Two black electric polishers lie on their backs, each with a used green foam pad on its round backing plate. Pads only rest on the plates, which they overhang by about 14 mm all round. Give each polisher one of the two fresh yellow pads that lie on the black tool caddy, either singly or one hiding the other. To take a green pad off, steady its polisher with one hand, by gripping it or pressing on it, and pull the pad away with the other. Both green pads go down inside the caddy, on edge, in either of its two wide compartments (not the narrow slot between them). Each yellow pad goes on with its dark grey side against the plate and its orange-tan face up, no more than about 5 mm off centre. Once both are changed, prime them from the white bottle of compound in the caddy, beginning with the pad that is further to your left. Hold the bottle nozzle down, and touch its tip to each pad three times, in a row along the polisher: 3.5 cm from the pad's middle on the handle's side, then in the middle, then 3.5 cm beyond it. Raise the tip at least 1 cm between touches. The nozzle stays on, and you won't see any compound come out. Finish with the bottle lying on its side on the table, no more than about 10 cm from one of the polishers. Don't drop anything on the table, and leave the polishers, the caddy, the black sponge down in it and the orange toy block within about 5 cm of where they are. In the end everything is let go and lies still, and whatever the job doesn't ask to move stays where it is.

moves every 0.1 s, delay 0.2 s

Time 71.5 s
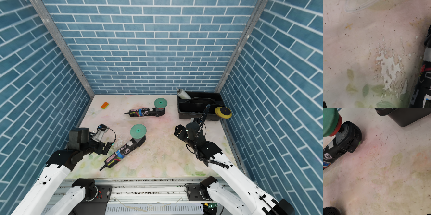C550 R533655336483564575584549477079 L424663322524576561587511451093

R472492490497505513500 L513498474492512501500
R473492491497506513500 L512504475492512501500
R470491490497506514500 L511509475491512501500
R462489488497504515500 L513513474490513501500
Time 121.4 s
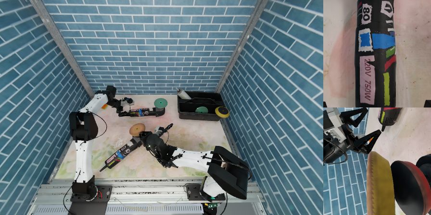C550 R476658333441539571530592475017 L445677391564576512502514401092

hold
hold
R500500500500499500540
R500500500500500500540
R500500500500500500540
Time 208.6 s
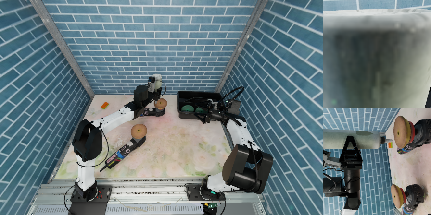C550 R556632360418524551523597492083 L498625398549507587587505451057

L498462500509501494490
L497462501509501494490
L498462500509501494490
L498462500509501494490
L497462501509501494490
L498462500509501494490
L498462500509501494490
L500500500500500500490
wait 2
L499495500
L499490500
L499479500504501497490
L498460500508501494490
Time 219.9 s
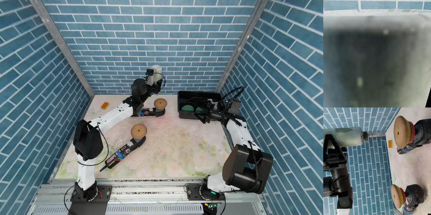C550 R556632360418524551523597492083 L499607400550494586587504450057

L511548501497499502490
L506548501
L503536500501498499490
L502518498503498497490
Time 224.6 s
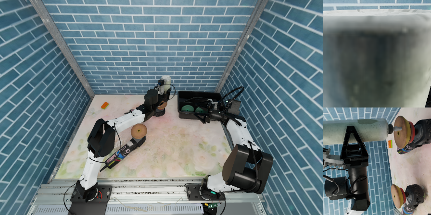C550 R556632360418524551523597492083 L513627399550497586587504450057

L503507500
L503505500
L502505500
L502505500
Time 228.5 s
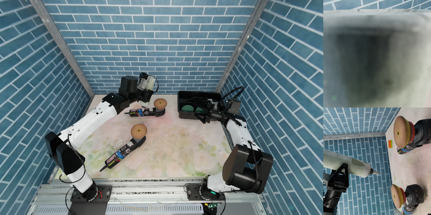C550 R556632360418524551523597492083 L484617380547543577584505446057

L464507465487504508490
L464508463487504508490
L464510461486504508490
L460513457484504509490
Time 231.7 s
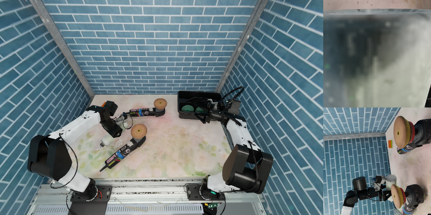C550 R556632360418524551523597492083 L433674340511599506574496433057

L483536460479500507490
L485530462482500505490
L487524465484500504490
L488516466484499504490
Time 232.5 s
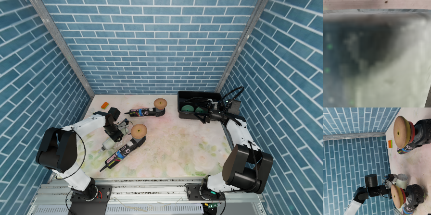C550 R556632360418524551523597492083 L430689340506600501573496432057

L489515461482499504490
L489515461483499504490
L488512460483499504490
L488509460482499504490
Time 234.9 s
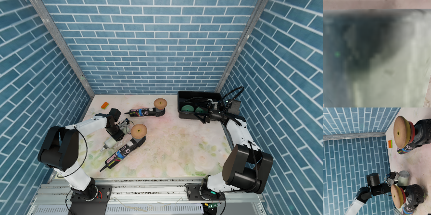C550 R556632360418524551523597492083 L431693344507599508573500432057

L496505483489500504490
L496506483487500505490
L495508481486499507490
L495507479487499506526
L495505477488499505526
L494505476488499504522
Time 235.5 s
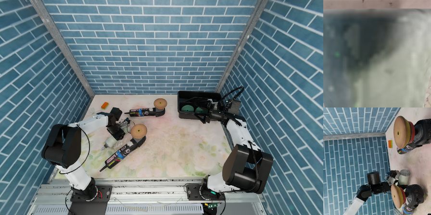C550 R556632360418524551523597492083 L431693345505600506573501432058

L493506474487499504500
L493507472487499503500
L493508472487499504500
L493494472486499504500
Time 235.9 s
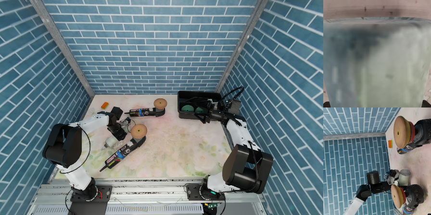C550 R556632360418524551523597492083 L432693347505600507573502431081

L493480473486499504500
L489461472487499504500
L484448469486499504500
L474441462485499504500
L465439459485499504500
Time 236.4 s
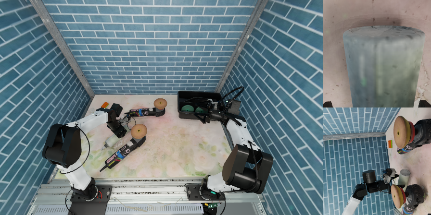C550 R556632360418524551523597492083 L432683349505600508573502431081

L460448454484499504500
L462456452482500504500
L474474453482501503500
L485489457482502503500
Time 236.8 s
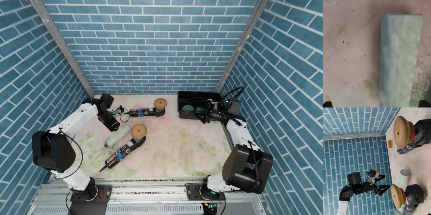C550 R556632360418524551523597492083 L423664349503599511575505434081

L492499459483502502500
L495501463485501502500
L495500467486500502500
L495500468487500502500
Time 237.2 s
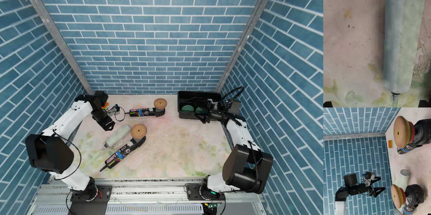C550 R556632360418524551523597492083 L421661347503600507574503432081

L495500468487500502500
L495500469487500502500
L495500469487500502500
L495500469487500502500
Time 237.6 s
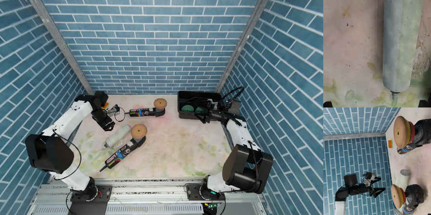C550 R556632360418524551523597492083 L421661347503600506574502432081

L495500470488500502500
L495500470488500502500
L496500471488500501500
L496500472489500501500
L496500473489500501500
L496500474489500502500
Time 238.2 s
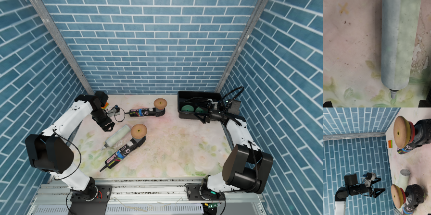C550 R556632360418524551523597492083 L420661346502600505573501432081

L496500474489500502500
L496500474490500501500
L496500474490500501500
L496500474490500501500
L496500474490499501500
L496500474490499501500
L496500474490499501500
L496500474490499501500
L496500474490499501500
L496500476490499501500
L496502479491500501500
L497503483492500501500
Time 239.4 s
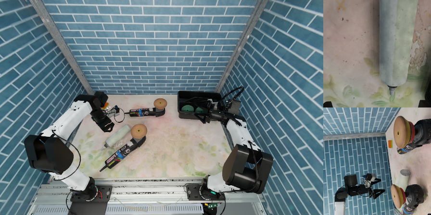C550 R556632360418524551523597492083 L420660343502600502573500432081

L498503486493500501500
L498503488494500501500
L498503489494500501500
L498503489495500501500
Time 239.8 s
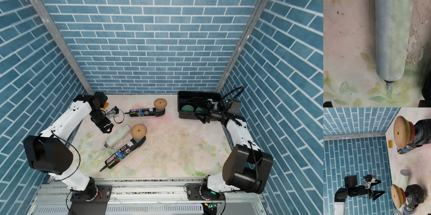C550 R556632360418524551523597492083 L420660342502600500573499432081

L498503489495500501500
L498503489495500501500
L499503490495500501500
L499503490495500501500
L499502491495500500500
L499502492496500500500
L499502492496500500500
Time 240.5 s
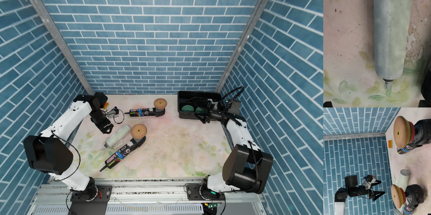C550 R556632360418524551523597492083 L420660341502600499573498432081

L499502493496500501500
L499502493496500501500
L499502493496500501500
L499502493497500500500
L499502494497500500500
L499502494497500500500
L499502495
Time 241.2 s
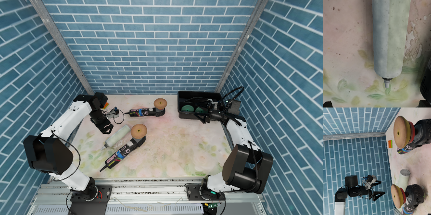C550 R556632360418524551523597492083 L420660341502600498573498432081

L499502495
L499502495
L499502495
L499502495
L499501496
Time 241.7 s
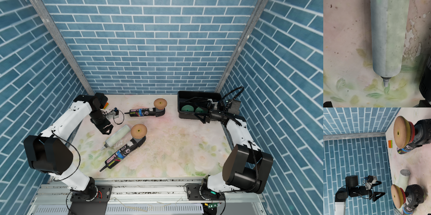C550 R556632360418524551523597492083 L420661340501600497573497432081

done
